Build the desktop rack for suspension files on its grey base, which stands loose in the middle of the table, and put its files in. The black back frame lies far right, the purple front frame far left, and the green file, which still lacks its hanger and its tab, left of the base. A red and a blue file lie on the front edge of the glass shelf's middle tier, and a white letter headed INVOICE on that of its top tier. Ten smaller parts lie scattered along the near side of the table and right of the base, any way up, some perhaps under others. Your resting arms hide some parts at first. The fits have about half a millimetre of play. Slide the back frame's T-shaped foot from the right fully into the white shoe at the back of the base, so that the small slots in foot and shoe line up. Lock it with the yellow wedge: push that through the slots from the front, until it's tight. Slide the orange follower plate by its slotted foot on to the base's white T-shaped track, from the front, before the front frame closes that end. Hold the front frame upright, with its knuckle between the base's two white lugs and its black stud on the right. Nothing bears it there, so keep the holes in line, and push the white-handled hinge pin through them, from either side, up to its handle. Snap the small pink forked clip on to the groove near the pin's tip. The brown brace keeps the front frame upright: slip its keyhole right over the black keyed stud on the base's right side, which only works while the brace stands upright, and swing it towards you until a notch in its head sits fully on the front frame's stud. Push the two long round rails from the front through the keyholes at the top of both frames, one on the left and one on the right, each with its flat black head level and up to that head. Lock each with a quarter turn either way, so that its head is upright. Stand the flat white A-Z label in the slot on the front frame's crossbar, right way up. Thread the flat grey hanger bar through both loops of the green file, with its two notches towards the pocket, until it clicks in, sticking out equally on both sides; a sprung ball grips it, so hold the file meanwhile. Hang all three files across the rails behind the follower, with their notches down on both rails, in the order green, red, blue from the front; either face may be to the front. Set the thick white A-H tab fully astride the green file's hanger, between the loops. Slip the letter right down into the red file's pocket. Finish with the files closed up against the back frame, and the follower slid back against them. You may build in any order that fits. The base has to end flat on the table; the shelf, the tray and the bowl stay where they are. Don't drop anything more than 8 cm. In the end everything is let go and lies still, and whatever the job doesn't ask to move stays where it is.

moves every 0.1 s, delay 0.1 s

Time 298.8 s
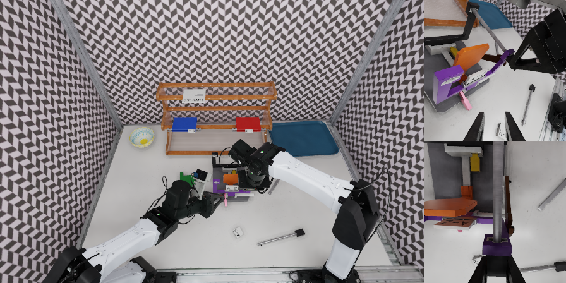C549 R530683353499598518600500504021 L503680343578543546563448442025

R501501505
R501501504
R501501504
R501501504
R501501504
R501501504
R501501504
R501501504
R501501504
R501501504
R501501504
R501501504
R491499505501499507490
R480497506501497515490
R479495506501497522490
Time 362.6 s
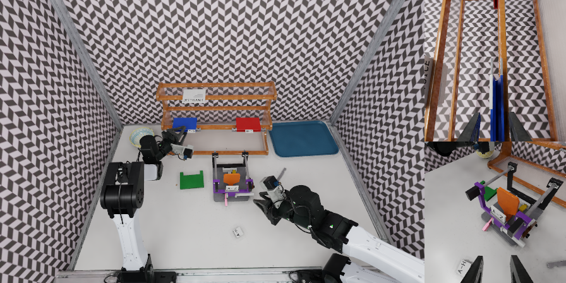C549 R533675339437551558570506571032 L466672418563499578500600501034

hold
hold
hold
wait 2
L500499500501500500467
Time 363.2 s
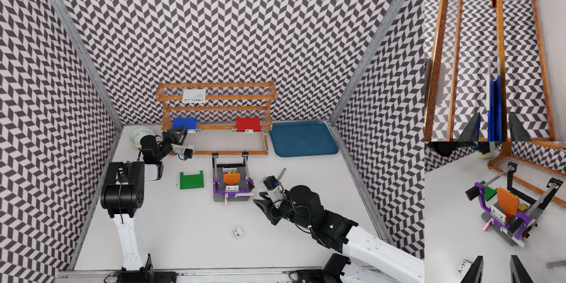C549 R533675339437551558570506571032 L466672418563500578499600501034

L500499500500500500467
L500499500500500500486
L500499500500500500487
L500499500500500500487
L500496500
L500494500
L499493487
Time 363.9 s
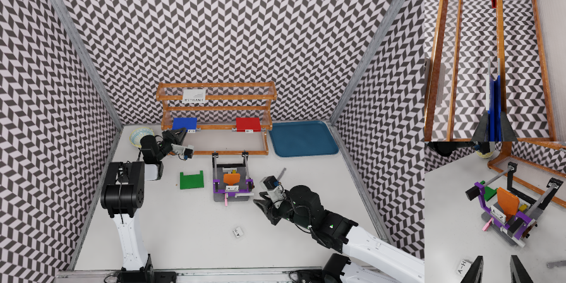C549 R533675339437551558570506571032 L466672418563500578499600501014

L498491474
L504488468498500500490
L511484469496501500490
L516480475492501500490
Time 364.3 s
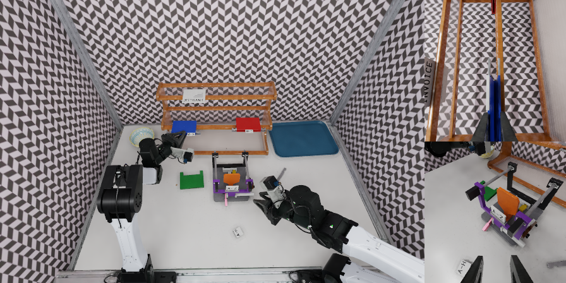C549 R533675339437551558570506571032 L466672412562502578499600498014

L520477476490500500490
L521478476486499500490
L520482476483499499490
L519488477479498499490
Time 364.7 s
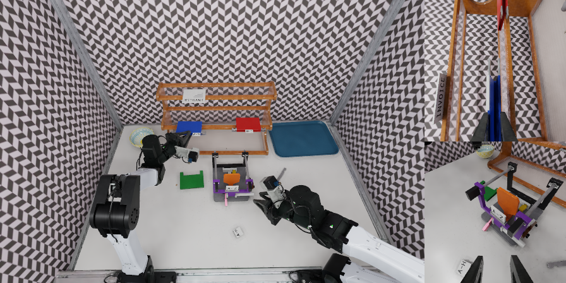C549 R533675339437551558570506571032 L473665406563510577498599489014

L518490479477498499490
L519487480477498499490
L519483480477498499490
L519483478477498499490
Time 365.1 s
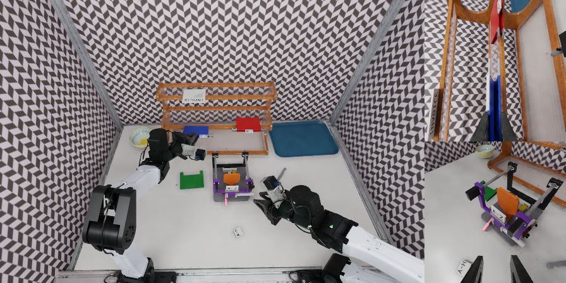C549 R533675339437551558570506571032 L481663401563526573498595468014

L519485477476497499490
L520486475474497499490
L520486475473497498490
L521486474473497498490
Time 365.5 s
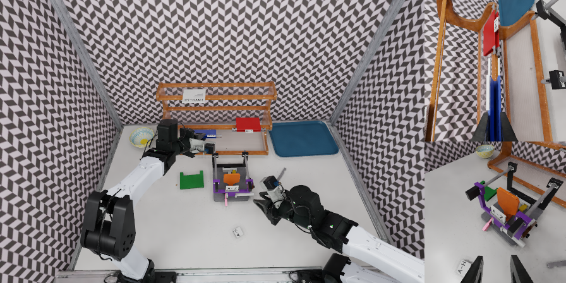C549 R533675339437551558570506571032 L489659396562542566498585447014

L521488474472497499490
L523494474470498499490
L524501474467498500490
L523506473466498500490
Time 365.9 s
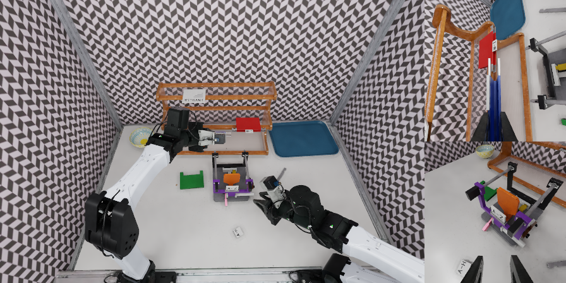C549 R533675339437551558570506571032 L498651391563555555499571430014

L524506471465497500490
L524506471466497500490
L524505471467498500490
L515507475474498500490
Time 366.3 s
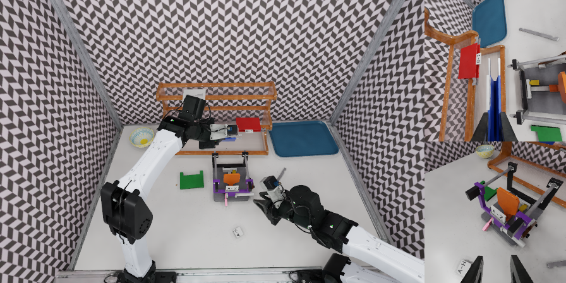C549 R533675339437551558570506571032 L507650387562569538500549413014

L512511477477499500490
L511513479480499499490
L514511483483500498490
L515509485485501497490
